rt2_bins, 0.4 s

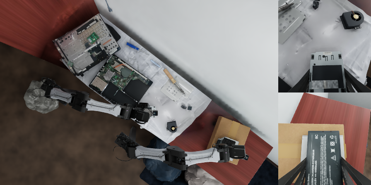R 358 -796 98, 13 -53 -84, -96 -27 2, 78. L 256 -268 33, 33 -47 -82, -82 -57 -1, 75. Camera 282 -170 1265, 3 2 -100, 59 -81 0

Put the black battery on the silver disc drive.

0 128 129 124 128 128 128 85 127 128 124 128 128 128 95
